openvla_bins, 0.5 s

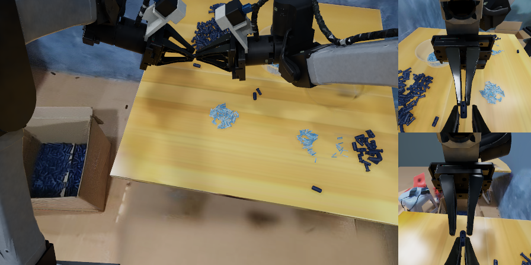R 5 -160 579, -99 4 16, 5 -88 47, 7. L -22 -162 573, 93 21 31, -5 88 -47, 18. Camera 557, -1 -44 -90

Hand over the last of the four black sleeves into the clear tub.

154 126 127 122 147 127 2 110 123 121 128 128 128 49
